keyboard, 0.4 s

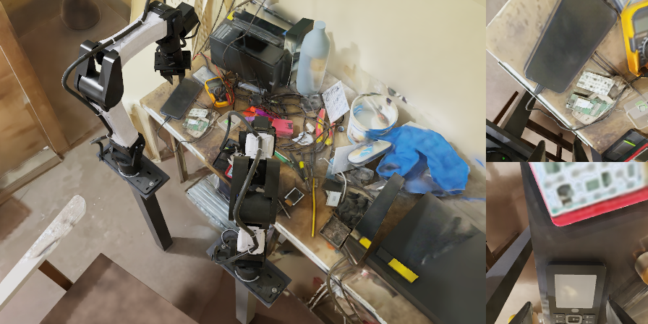R 48 1178 587, 1 100 -3, 71 2 71, 55. L -188 1059 879, 0 100 0, 100 0 7, 18. Camera 1211, 1 87 50, 100 -1 0

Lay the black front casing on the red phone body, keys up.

L> x1
